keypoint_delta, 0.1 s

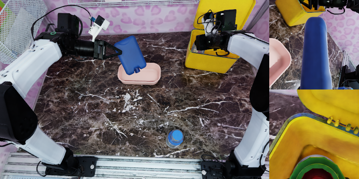R 276 583 548, -10 73 68, 99 0 14, 52. L -100 450 394, 93 36 9, 34 -71 -62, 25. Camera 699, -7 88 46, 100 8 0

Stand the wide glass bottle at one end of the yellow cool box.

R500508500541502504459502492 L500500500492517515508482485
